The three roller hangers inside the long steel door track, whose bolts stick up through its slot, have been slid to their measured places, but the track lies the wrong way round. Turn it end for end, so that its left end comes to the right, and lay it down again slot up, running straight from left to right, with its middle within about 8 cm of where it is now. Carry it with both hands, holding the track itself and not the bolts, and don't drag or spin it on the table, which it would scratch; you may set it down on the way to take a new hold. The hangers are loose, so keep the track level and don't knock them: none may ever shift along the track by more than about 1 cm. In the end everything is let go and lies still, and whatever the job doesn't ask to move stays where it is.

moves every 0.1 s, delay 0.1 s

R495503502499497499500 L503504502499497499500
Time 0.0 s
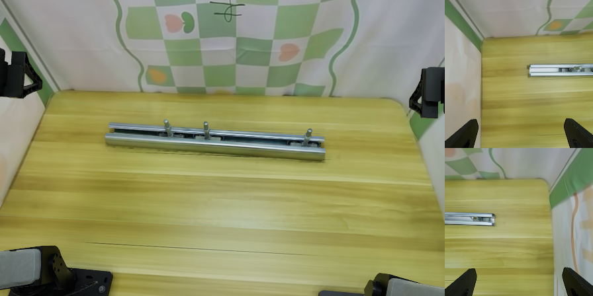C560 R580598323503588547600500494092 L406596337505587549599499490092

R489507504498494498500 L507508504499493499500
R478514508496487497500 L514515508498486498500
R470520512495482495500 L517519512497480497500
R478516510496485496500 L510514509498481498500
R478517509496484495500 L508516511498477498500
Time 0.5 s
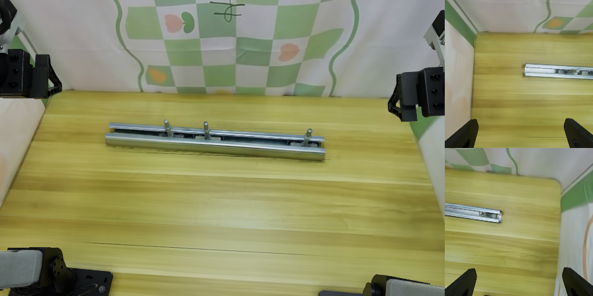C560 R571603326498591542600498509092 L412603339503589545600497500092

R475518511496482494500 L511519512498475498500
R478516509496484495500 L509515511498479498500
R477518510495483494500 L509517511498477497500
R474519512496481493500 L512518513499475497500
R478516510497484495500 L510515511499479498500
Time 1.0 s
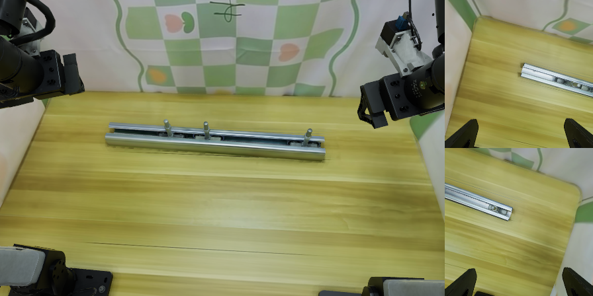C560 R560609330494593536595494531092 L419610343495591540597495524092

R477519510496483494500 L511518512499477498500
R474519511496481494500 L513519513499475498500
R477516509497484495500 L511515511500480499500
R477518510496483495500 L511517513499478498500
R474519511496481494500 L513517514500476498500
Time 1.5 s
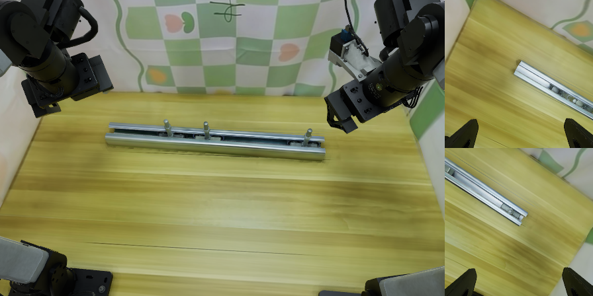C560 R551616333492596528586493550092 L425619346488594532589495546092

R477515511497483495500 L511513513501480498500
R476515513498482495500 L513513515502478498500
R473512516499480495500 L515512517503476497500
R476508514501483497500 L513508516503481498500
R475511515500482496500 L514510517503479497500
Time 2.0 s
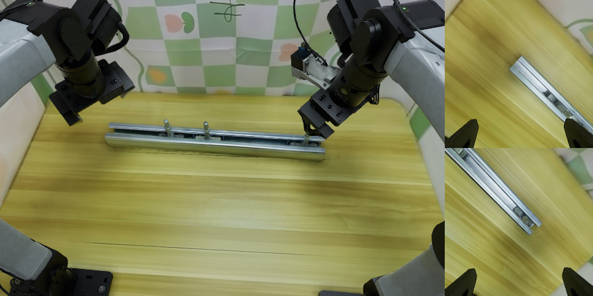C560 R540626337492598517572493569092 L431630348482596521575499567092

R473513516499480496500 L516510519503477497500
R477510514499483497500 L514507517503481498500
R477515514498481496500 L512513515502480498500
R475516515499479496500 L512516516502478497500
R478512513499482497500 L510511514502482497500
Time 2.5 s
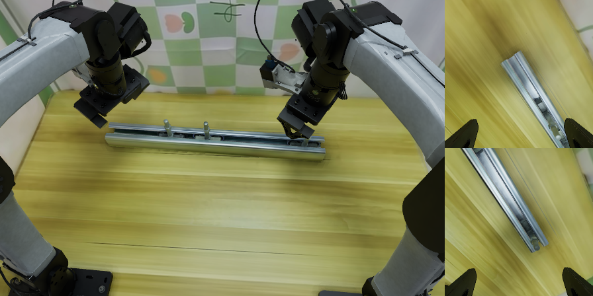C560 R531633341494599511555494583092 L435637352480597515556499583092

R484521511498481497500 L508517512501480497500
R490525513498480497500 L507520512501479496500
R491520511499482497500 L506516512502482496500
R493522508498482497500 L506517511502483495500
R495520508500483498500 L505515510502483496500
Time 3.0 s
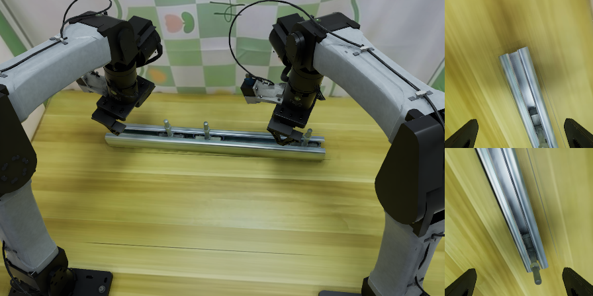C560 R528644344497600503537498593092 L437646354479597508538501593092

R497520508499483498500 L502517508500484496500
R498522503498485497500 L500518507499485497500
R499521501497487497500 L500515506500487497500
R500518501497489497500 L500512505500489498500
R499516500498490498500 L500511504499491498500
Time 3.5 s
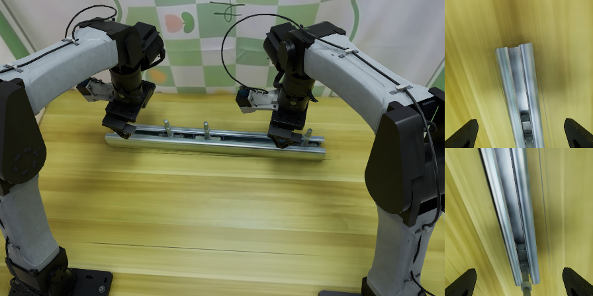C560 R528650346499600501523499597092 L438652355481598504523501597092

R499515501498491498500 L499511504499492498500
R499514500498492498500 L499511504499492498500
R499514500498492498500 L499510504500492498500
R499514500498493498500 L499510504500493499500
R499511499498494498500 L498508503500495499500
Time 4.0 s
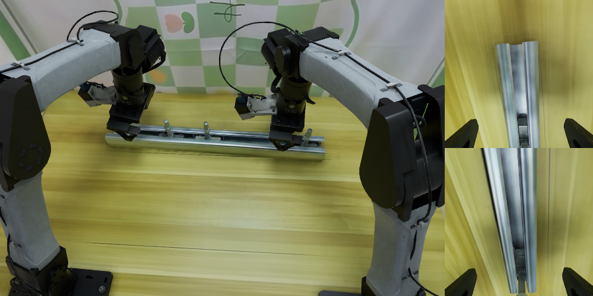C560 R528654347500600500516500599092 L439655356482598502516501599092

R499509498498496499500 L498507502499496500500
R498507499499497499500 L498506502499497500500
R498506499499497499500 L498505502
R499506499499497499500 L498503502
R498505498499497499500 L498503502
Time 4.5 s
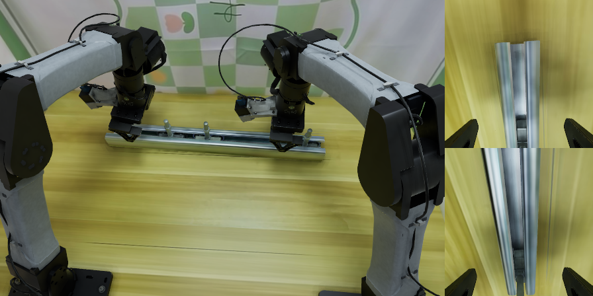C560 R528655346501600499514500599092 L439656356482598501514502599092

R498506498 L498503503
R498506498 L498503502
R498506498 L498503502
R498506499 L498503502
R498505499 L498503502
R499505499 L498503502
R499504499 L498502502
R499504499 L499502502
R499504499
R499504499
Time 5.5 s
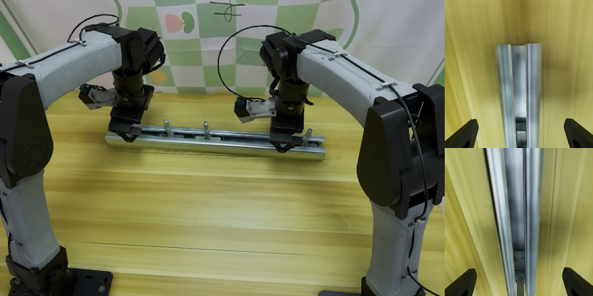C560 R528655346501600499513501599092 L438657356482598500512503599092

R499504499
R499503499
R499502500
L500499502
hold
L500499502
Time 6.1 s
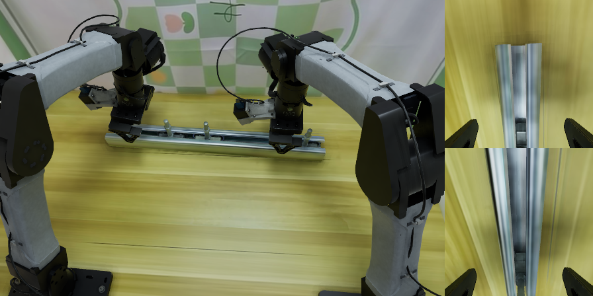C560 R527656346501600498512502599092 L438657356482598500512503599092

L501499501
L501499501
L501499501
R499508501 L500507501
R499516501 L500516501
R500527498 L498527497
R501533496 L497534494
R502527495498500499491 L496529493497500501492
R502519496498500500491 L497521494497500501492
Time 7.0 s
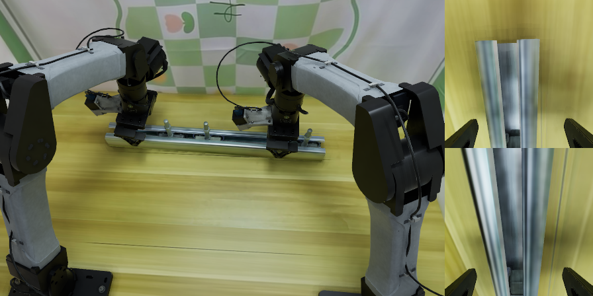C560 R527666347501600499512501599088 L438666357483598502512500599088

R501509497499500500460 L497510495498500501460
R501504498500500500460 L498505496499500500460
R501502498499500500460 L498503496499500500460
R501501499500500500460 L499502499500500500460
R501501499500500500460 L499502499500500500460
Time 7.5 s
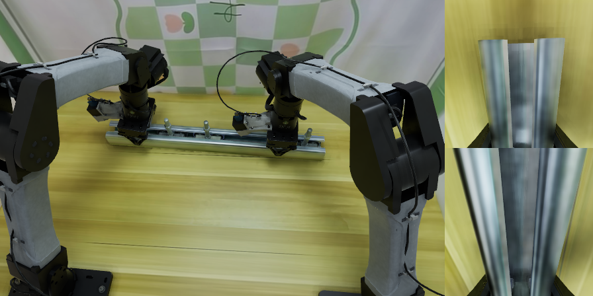C560 R527668346501600499511501599053 L438669356482598500512502599053

R501501499500500500460 L498502499500500500460
R499492504502500501490 L502490508505500499490
R498483509505500502490 L505479517510499497490
R497474511506500502490 L505469521512499497490
R497466513507500503490 L506459524513499496490
R496460515508500503490 L506453524513499496490
R496454515508500503490 L506447524514499496490
R497452515508500503490 L506444524514499496490
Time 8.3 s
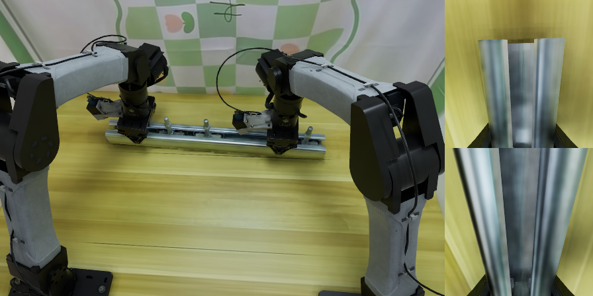C560 R527665347502600498511501599053 L438666357483598500512502599053

R496451514509500504490 L505443523514499496490
R496451506509502505490 L505441523515501497490
R496451498509504505490 L506442522516503496490
R495453483509509506490 L509447522515508496490
R494453469509514506490 L511449523515512496490
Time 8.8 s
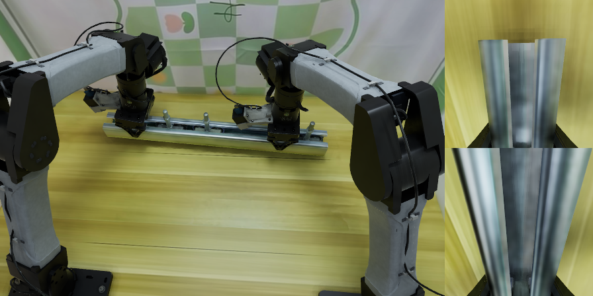C560 R527661346502600498514502599053 L439661358483599500514502599053

R493455465509515507490 L512451522515514496490
R491458464509516507490 L513453521515515497490
R489460464509516507490 L513455520514515497490
R488461464510517508490 L514455521514516497490
R486461463510518508490 L517455521514517497490
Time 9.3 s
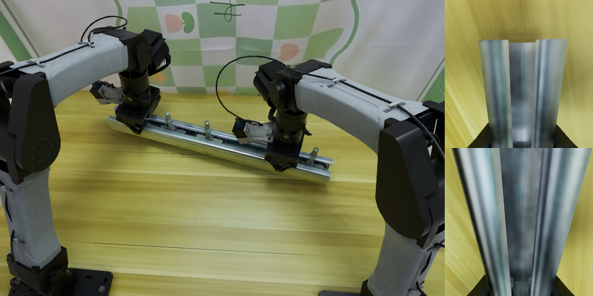C560 R526659328502600497535502594053 L442660359485599502535503594053

R485462463510518508490 L518455520514517497490
R484464466510517508490 L518456519513517497490
R482465466509518508490 L520457518513517497490
R482467465509518508490 L521458517513518497490
R482468468508517508490 L521459516512517497490
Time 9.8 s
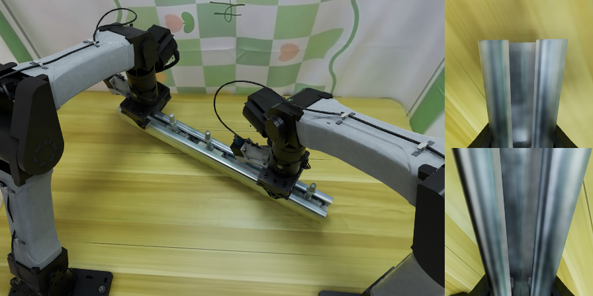C560 R522656312503600497554501584053 L447657360487599507554502584053

R481469467508518509490 L524460514511518498490
R478469467508519509490 L527460514511519498490
R480470469507518509490 L525463513510517498490
R479473468506519509490 L527468510509518498490
R477476467505519509490 L530471509509519498490
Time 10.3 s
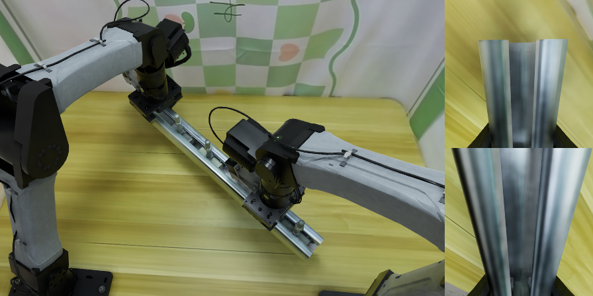C560 R516654297502600499572499570053 L454654362489599512572500570053

R479476471505518509490 L528473508508517498490
R477477471504519509490 L531472508508519498490
R474477470504520509490 L535472507509520498490
R477478475504518509490 L530471507509517498490
R474478475503519509490 L533471505509518498490
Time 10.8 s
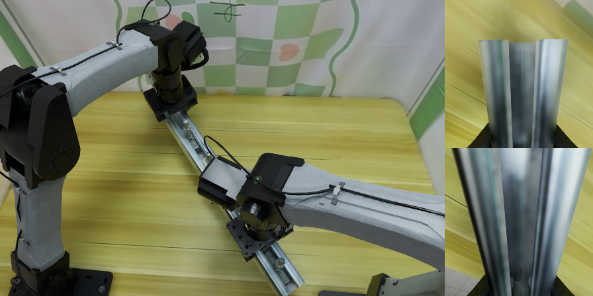C560 R507654281502600498588499548053 L464654360492599513588500548053

R470478475503520508490 L536470505509520499490
R472479481503518508490 L531470506509517499490
R466479481502519508490 L532470505510519499490
R460479479501521508490 L535469503510521499490
R465479485502517508490 L527469505510517499490
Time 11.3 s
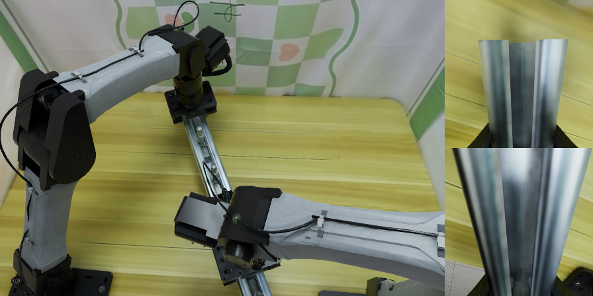C560 R501654272502600498596499529053 L475654358496599515596499529053

R465481483501519508490 L533471502510519499490
R463483481500521508490 L537473500510520499490
R468482486500517508490 L530472502510516499490
R468484487500516508490 L530475501510516499490
R468485488499516508490 L532476501510516499490
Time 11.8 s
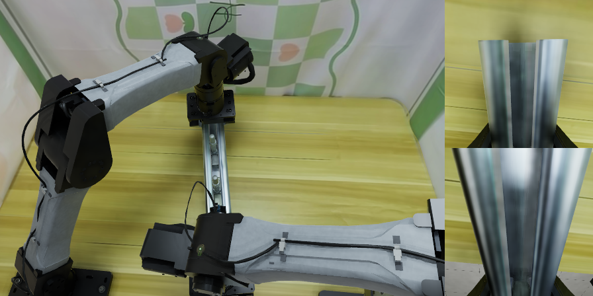C560 R491655265502600497600498504053 L488656354500599515600499504053

R471492491500515507490 L528481502510515499490
R477496492499512506490 L523487502510512499490
R485502495499507505490 L513493504509507499490
R490508496499504505490 L505500505508504500490
R495510497499502504490 L499508503506502502490
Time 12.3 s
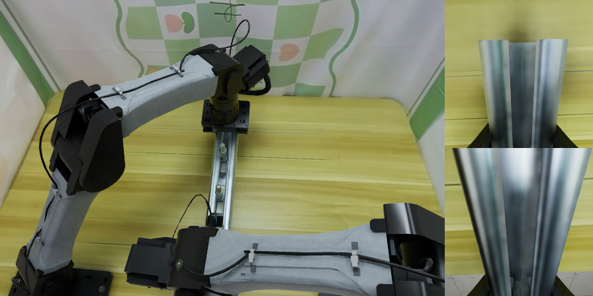C560 R486663263502600499600498490053 L495662352503599516600499491053

R498508497500501503490 L499509502504501502490
R498503498500501503490 L500505501503501502490
R499497499 L500497502504501502490
R500496500501501501490 L500496501504501502490
R501498500 L499500499502501502490
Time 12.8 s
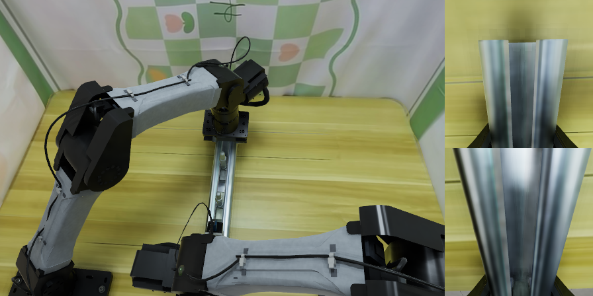C560 R486668262501600497600499490053 L494668352502599515600500490053

R502499501 L498503498502501502490
R504501501501501499490 L498506497501501503490
R505502501 L497509496500501503490
R506503501502501498490 L497511496500501503490
R506505501502501498490 L497514495499501504490
R507506501502501497490 L496516493498501504490
R507506501502501497490 L496516494499501504490
R507506502502501497490 L496516494499501504490
R507506501502501497490 L496516494499501504490
R507506501502501497490 L496516494498501504490
R507506501502501497490 L496516494498501504490
R507506502502501497490 L497516494499501504490
R507506502502501497490 L497516493499501504490
R507506501502501497490 L496516494499501504490
R505504501501501498540 L498510496499501502540
R502502500501500499540 L499505498500500501540
R501499501500500500530 L500500499500500501530
R499495501 L502494499
R499486501 L503485499
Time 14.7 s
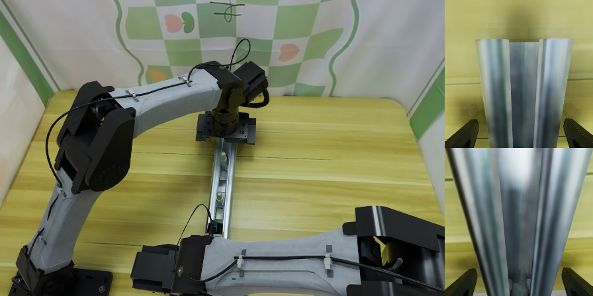C560 R486669262502600497600498491091 L494670352502599514600500491092

R498477502 L503476500500501499500
R497455503502501503500 L503455501
R494434504503500506500 L500438500500501498500
R507430510504500508500 L485435498501501497500
R521434515506500510500 L471440496502501496500
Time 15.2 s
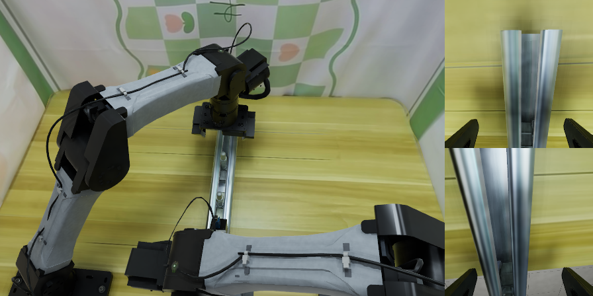C560 R490655262508600497599492491091 L492657350499599511600502491092

R531455522506501508500 L460456486501501497500
R533471528505501507500 L459465478501502497500
R539486530504501502500 L462475474501503498500
R531492522504500500500 L476482481501504498500
R526492525504499501500 L479485477501504498500
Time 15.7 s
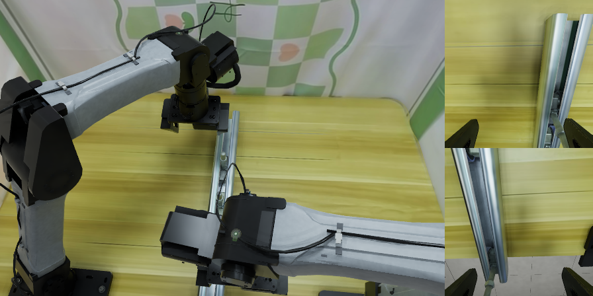C560 R503644269502600501599498490091 L476647343499600509600502493092

R525493532504499501500 L480487471501503498500
R530493539504499501500 L476485464500503498500
R523493529504498501500 L485483474502503497500
R520493530504497501500 L489485471502503497500
R518493535504497501500 L490489464501503497500
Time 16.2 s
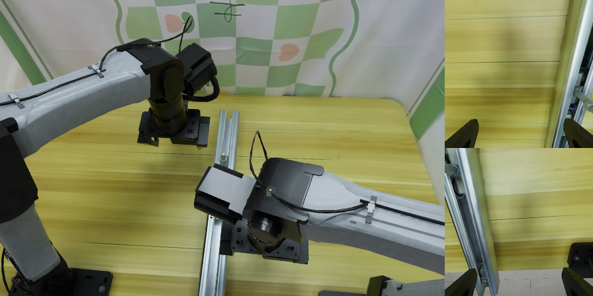C560 R510643281502600502599499489091 L467646334499600507600502493092

R520494542504498501500 L489490456500502498500
R515494532504497500500 L495489467502502497500
R510493534504497500500 L497489466502501497500
R506493540504497501500 L496492462
R506492548505498501500 L495492455500500498500
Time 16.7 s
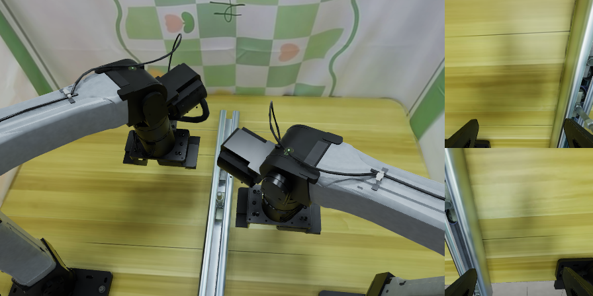C560 R517644292503600502599497490091 L464645321499600506600502490092

R504491538505498502500 L496491466
R502490538505498502500 L496492465
R501490543505498502500 L496494460
R501490550506499501500 L496494453499500500500
R501491538505499501500 L495494464
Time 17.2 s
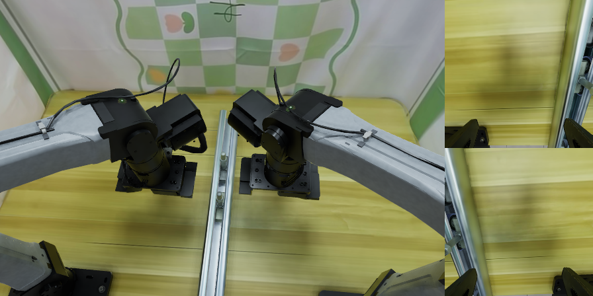C560 R518644309503600504599498490091 L463643304500600506599501489092

R499491538505499501500 L497495465
R497490543506499501500 L499495461499498499500
R497490550506500501500 L500495454
R499491539505500501500 L499495466499497499500
R495490538505500501500 L502495466499497500500
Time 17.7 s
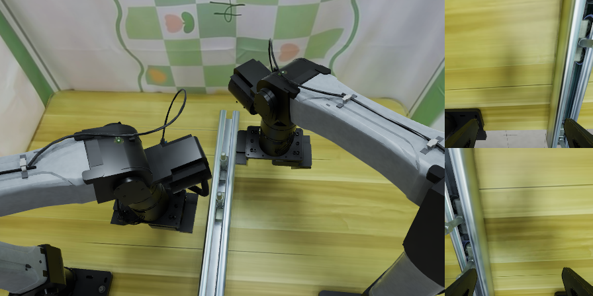C560 R517644323502600506600498491091 L465642289500600505599500488092

R491490540505500501500 L506496464499497500500
R488490545505500500500 L511495458
R494492534504501500500 L508495470499497500500
R489492531504501500500 L515495474498496500500
R482491532504502500500 L524494474499497499500
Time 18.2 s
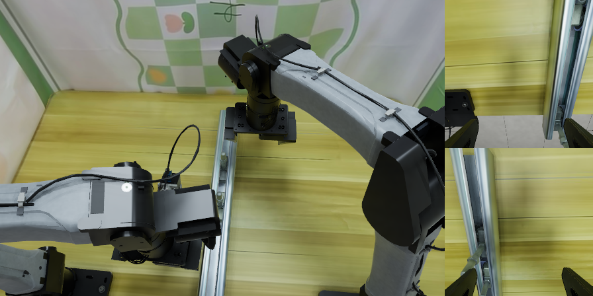C560 R511643336502600509600499493091 L468643277498600504599503489092

R475492537505502500500 L532494468498498498500
R482495527504502500500 L524494476499498498500
R480501521504502500500 L525499481499498498500
R476503517505502500500 L528504484499498497500
R473506517505503500500 L530507483
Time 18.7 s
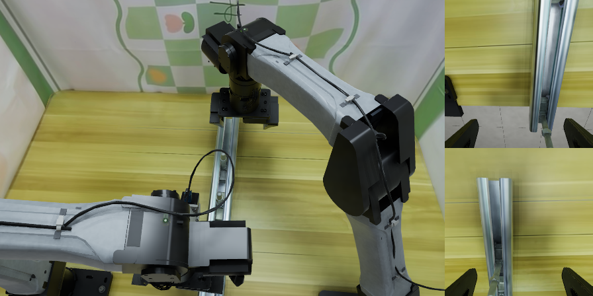C560 R503645347502599511600499493091 L477645268496600503599504490092

R477506514504503500500 L526505484498500498500
R487507511503504500500 L518505488
R495506509503504500500 L513506492499500497500
R500505507503504500500 L508507494
R500505506504503500500 L503508494
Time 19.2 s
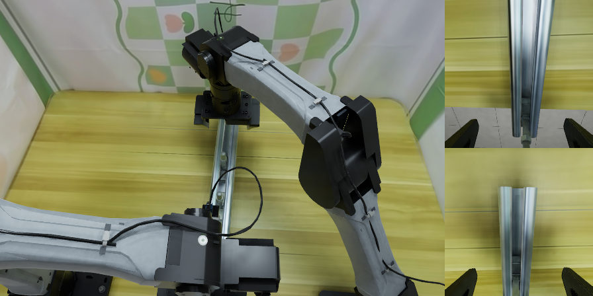C560 R495650351502599513600499493091 L485650265498600501600502492092

R502508502502503499500 L499509494
R503507501 L496511495
R502505502502502500500 L496511495
R502506502 L496511495499502501500
R503504500 L497509495
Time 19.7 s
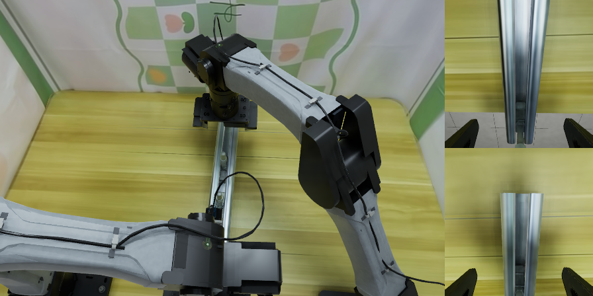C560 R494655351502599514600499493091 L486653265500600501600500492092

R502498501 L496506495
R502495501502502500500 L496504495
R502494502502502500500 L496502496
R502495501502502500500 L496502496
R502495502502502500500 L496502496
R502494501502502500500 L496502496
R502494501502502500500 L496502496
R502494502502502500500 L496502496
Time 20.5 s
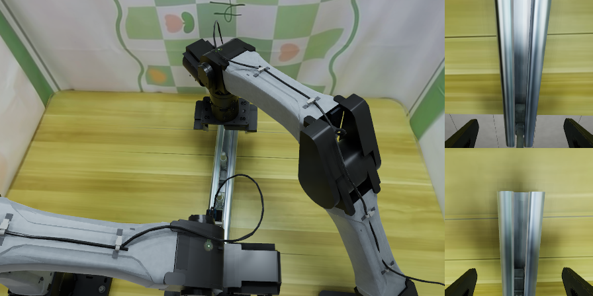C560 R495656351502599514600499493091 L486654264499600500600501492092

R502494502502502500500 L497501496
R502494502502502500500 L498500497
R502494502502502500500
R502494502502502500500
R502494501
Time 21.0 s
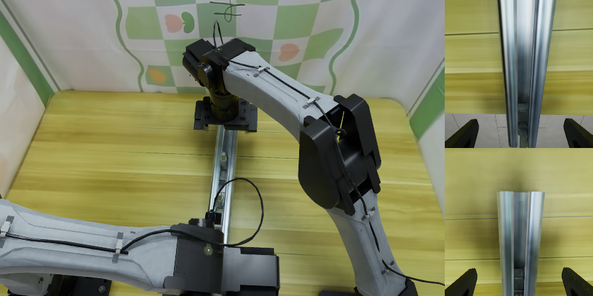C560 R495656351502599514600499492091 L485655263498600500600502491092

R501494501
R501495501
R501495500
R500495500
R500495500
R500494501
R500494501
R500494501
R500494501
R500494501
R500494501
R500494501
R500504501 L503509500
R500513501 L506520500
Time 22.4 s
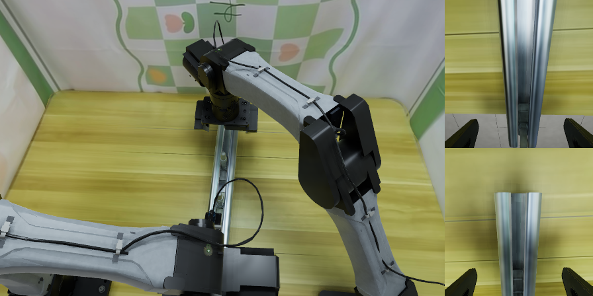C560 R495656351503599515600498491091 L486655263499600500600501491092

R501525498 L504532500
R502530497 L501542500500500503500
R502524497500501499492 L497539500500500506492
R502517497500500499492 L495531500500500506492
R500509499500500500460 L497518500500500504460
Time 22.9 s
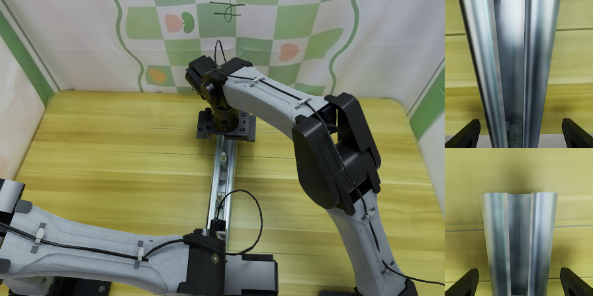C560 R495667352503599516600499491086 L488666263501600500600499491086

R501506498499500499460 L497512500500500503460
R500503498499500500460 L498509500500500503460
R501503498499500500460 L502508500500500502460
R501503498499500500460 L502508500500500502460
R501503498499500500460 L502508500500500501460
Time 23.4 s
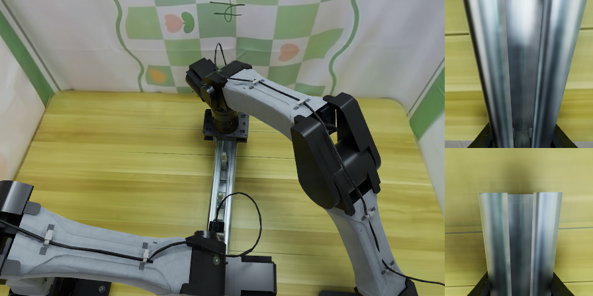C560 R495668352502599516600499491053 L487668263499600500600501491053

R498485505504500501490 L508497498499500498490
R496466511509500503490 L515487496497500494490
R496454513511500504490 L517476495497500492490
R495442515512500505490 L518464495497500491490
R496436514513500505490 L518458495497500490490
R495430515513500506490 L519453495497500490490
R495428515514500506490 L518452496497501490490
R495427516514500506490 L517452497498500490490
R499428517514502506490 L513455499498503490490
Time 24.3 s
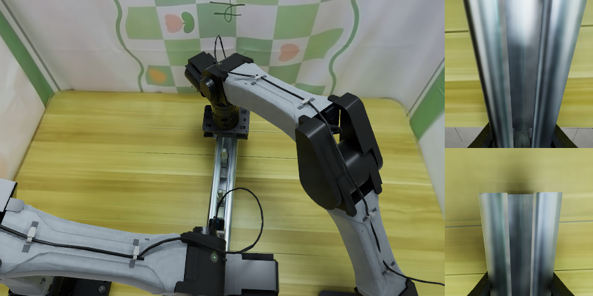C560 R495662351503599515600499491053 L487661263500600499600500491053

R503428518515505507490 L508457501498505490490
R514437519514511507490 L498465508500511491490
R524443520513516507490 L490472514500517492490
R533449519512520506490 L482478522501522492490
R536454519511523506490 L476482528502525494490
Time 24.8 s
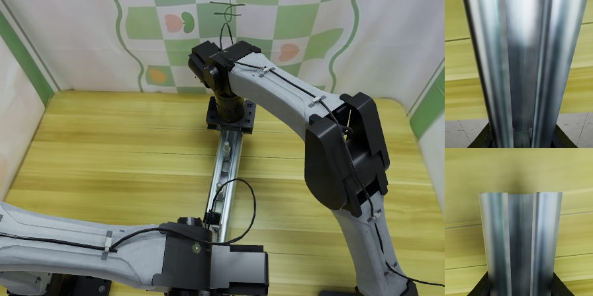C560 R500657352505599515598498480053 L482656265501600499598499481053

R527456515510517506490 L484483522502519494490
R526456513510517506490 L487481525502519494490
R529456511510519506490 L485480529503521494490
R525457510509517506490 L488480526503519494490
R525456510510517506490 L488480530503519493490
